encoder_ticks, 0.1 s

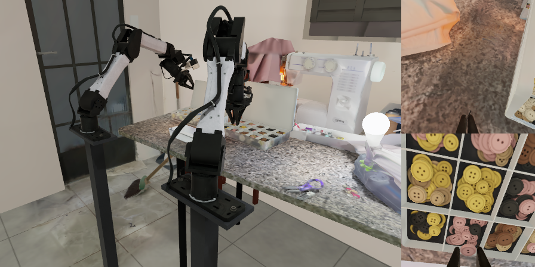R joints 30 126 104 -65 3 20, 382 -93 63, 7 0 -100, 18 -98 1, 13. L joints 13 137 120 -58 51 69, 530 294 114, 33 -71 -62, -90 -44 2, 0. Camera -407 -710 391, 66 67 -35, 71 -70 0
2393,3477,3234,1304,2078,2278,13,2191,3605,3415,1384,2623,2832,0

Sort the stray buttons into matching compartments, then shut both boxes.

2392,3485,3229,1307,2075,2277,9,2191,3605,3415,1384,2623,2832,0
